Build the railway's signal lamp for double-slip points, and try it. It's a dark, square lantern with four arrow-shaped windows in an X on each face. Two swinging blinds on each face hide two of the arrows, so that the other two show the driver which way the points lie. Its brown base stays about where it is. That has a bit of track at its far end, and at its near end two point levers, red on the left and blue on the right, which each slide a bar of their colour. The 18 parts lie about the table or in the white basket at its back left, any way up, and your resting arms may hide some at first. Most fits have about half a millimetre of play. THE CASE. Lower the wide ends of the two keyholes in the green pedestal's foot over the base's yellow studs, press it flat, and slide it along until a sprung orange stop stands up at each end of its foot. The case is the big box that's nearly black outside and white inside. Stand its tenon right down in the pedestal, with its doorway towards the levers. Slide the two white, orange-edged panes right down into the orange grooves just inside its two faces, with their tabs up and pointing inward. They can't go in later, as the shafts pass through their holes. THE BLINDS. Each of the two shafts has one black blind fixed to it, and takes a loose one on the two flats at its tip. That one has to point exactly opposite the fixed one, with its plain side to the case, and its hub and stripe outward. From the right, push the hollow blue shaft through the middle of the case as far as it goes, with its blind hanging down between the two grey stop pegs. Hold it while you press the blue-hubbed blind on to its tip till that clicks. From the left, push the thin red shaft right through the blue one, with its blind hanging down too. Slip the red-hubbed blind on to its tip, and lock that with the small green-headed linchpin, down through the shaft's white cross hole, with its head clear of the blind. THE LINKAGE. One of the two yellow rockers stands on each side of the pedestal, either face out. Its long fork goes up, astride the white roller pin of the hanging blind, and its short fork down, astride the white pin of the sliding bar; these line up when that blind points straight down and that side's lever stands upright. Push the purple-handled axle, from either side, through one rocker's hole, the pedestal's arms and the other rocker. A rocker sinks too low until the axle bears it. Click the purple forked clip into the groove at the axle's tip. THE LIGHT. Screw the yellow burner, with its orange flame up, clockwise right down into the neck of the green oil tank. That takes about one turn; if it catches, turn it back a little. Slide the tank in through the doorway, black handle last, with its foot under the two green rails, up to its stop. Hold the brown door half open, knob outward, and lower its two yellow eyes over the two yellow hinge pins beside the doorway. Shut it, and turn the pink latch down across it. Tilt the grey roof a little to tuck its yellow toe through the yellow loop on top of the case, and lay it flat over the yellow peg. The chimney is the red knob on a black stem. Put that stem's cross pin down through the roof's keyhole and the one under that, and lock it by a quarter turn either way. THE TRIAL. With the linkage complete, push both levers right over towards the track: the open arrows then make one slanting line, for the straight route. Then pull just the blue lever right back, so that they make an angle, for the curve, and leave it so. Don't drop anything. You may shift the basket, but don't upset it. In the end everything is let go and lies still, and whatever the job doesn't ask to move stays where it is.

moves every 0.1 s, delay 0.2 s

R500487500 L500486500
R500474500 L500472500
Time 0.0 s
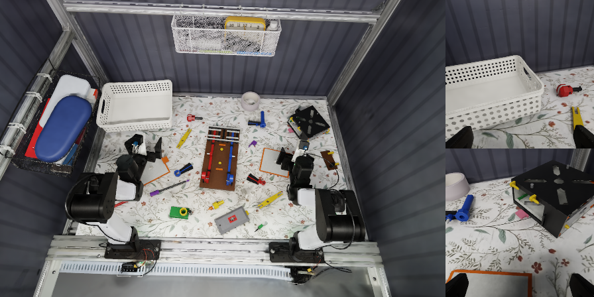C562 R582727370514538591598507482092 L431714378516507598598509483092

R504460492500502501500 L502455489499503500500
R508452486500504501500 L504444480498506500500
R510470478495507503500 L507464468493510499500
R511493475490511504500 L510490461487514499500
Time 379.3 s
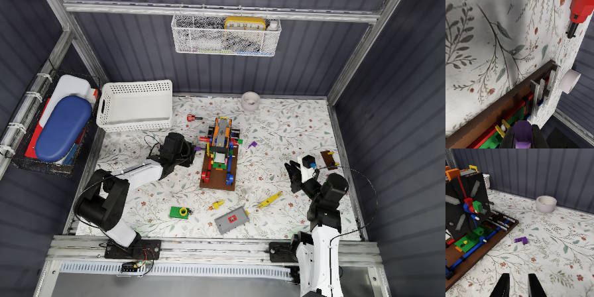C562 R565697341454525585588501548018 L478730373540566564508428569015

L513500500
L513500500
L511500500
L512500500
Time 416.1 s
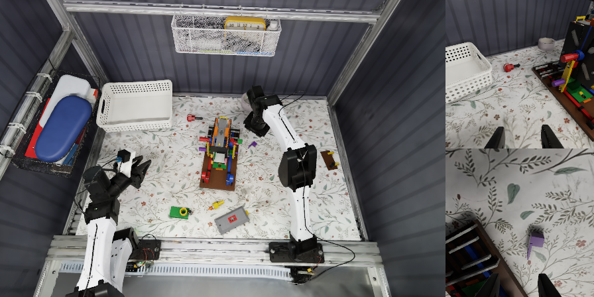C562 R541724389499599516581511442036 L438698344550525583586499449034

R508531495493503491500
R508528495493502492500 L499501501
R508525495494502492500 L498501501
R508522495495501492500 L498501501
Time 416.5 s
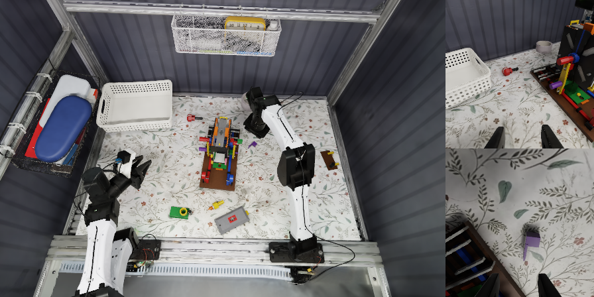C562 R541727389500599514579509440036 L438696343551523583585501448034

R508520494495501492500 L498501501
R508520494495500492500
R507520494495500493500
R506518494495500494500
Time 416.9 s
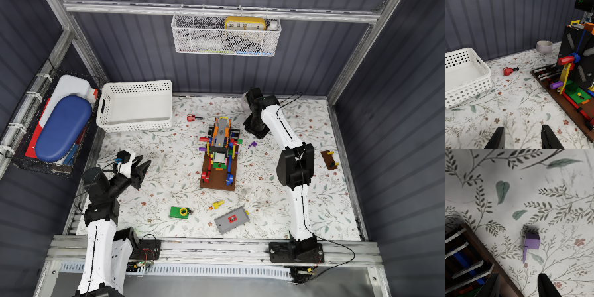C562 R542728389502599514579507439036 L438697344551523583585500448034

R505514494496500495500
R504508495497500497500
R503503496
R502501497
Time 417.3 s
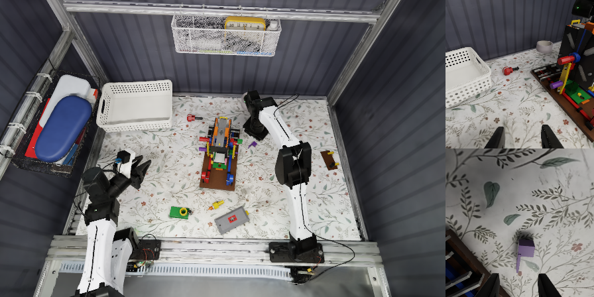C562 R543732388506599510579501439036 L438697344551524583585500448034

R501501498
hold
hold
hold
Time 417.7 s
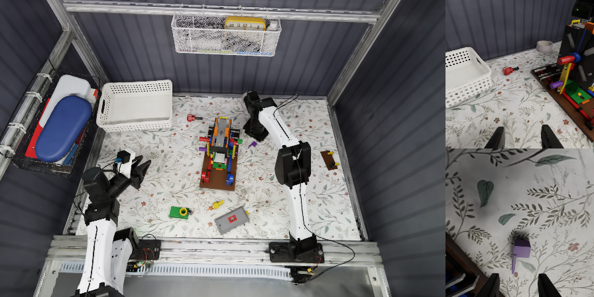C562 R543733388507599509579500439036 L438697344551524583585500448034

R500509497504506501500
R501517495508511502500
R500513497509511502500
R495497513514508503500
R493486525516505504500
R495487522514504504500
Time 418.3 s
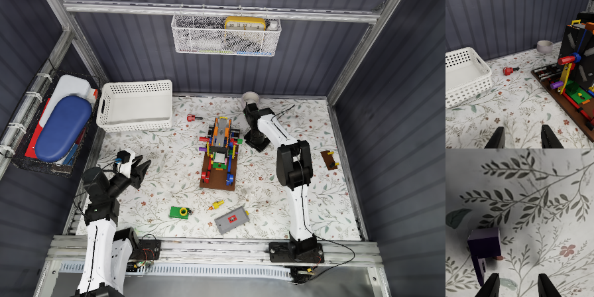C562 R545744382509599506573497432036 L438697344550523583585501448034

R497488516510503503500
R498489513509502503500
R498489513508501502500
R499491512507501502500
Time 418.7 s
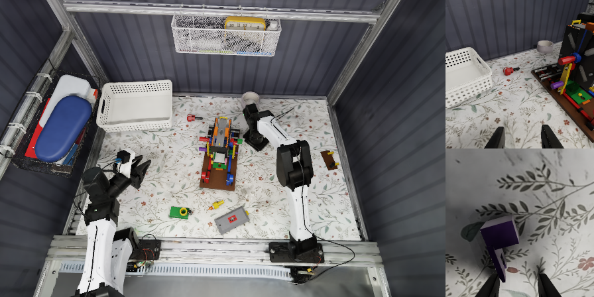C562 R545746384509599510572501431036 L438697344550523583586501448034

R500494511507501502500
R500496511506501501500
R500497511506501501500
R500497511505501501500
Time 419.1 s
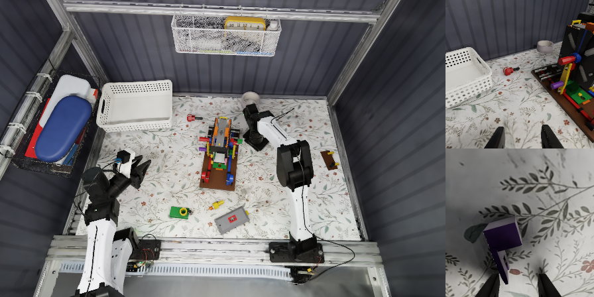C562 R545746384508599511572502431036 L438697344550523583586501448034

R500497511505501501500
R500497511505500501500
R499497510505500501500
R499497510505500501500
R499497510505500501500
R499497510505500501500
R499497510505500501500
R498488510504498501500
R498480511502496501500
R497472511501494501500
R496466509499492501500
R498471501495491499500
